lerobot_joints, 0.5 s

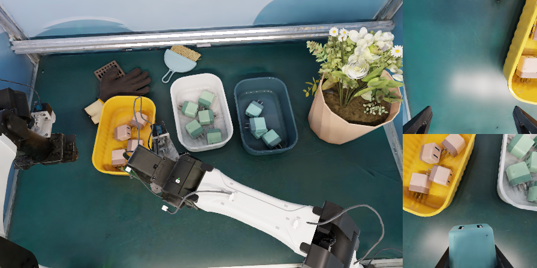R joints 62 119 106 -53 18 43, 281 105 140, 45 18 -88, 27 -96 -5, 43. L joints 15 98 82 -67 -1 10, 323 389 139, 12 3 -99, 8 -100 -2, 92. Camera 73 20 847, 38 0 -92, -5 -100 -2
{"right_j1.pos": 61.9, "right_j2.pos": 119.4, "right_j3.pos": 105.7, "right_j4.pos": -53.1, "right_j5.pos": 17.9, "right_j6.pos": 42.5, "right_grip.pos": 46, "left_j1.pos": 14.8, "left_j2.pos": 98.5, "left_j3.pos": 82.3, "left_j4.pos": -67.1, "left_j5.pos": -0.8, "left_j6.pos": 10.0, "left_grip.pos": 99}

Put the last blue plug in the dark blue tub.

{"right_j1.pos": 50.7, "right_j2.pos": 112.8, "right_j3.pos": 95.3, "right_j4.pos": -45.5, "right_j5.pos": 11.3, "right_j6.pos": 30.7, "right_grip.pos": 28, "left_j1.pos": 14.8, "left_j2.pos": 98.5, "left_j3.pos": 82.3, "left_j4.pos": -67.1, "left_j5.pos": -0.8, "left_j6.pos": 10.0, "left_grip.pos": 100}
